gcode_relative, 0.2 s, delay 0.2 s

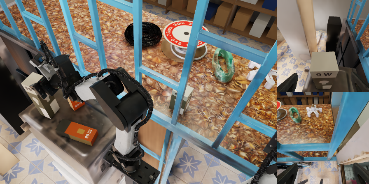R 188 -218 325, 83 -2 -55, -2 -100 0, 94. L 25 611 210, -15 94 -31, 99 16 1, 93. Camera -231 -22 828, 52 36 -78, 57 -82 0

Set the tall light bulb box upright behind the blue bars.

T2 G91 G1 X0.2 Y-0.9 Z-1.6 A0.1 B0.0 C0.2 S94.0
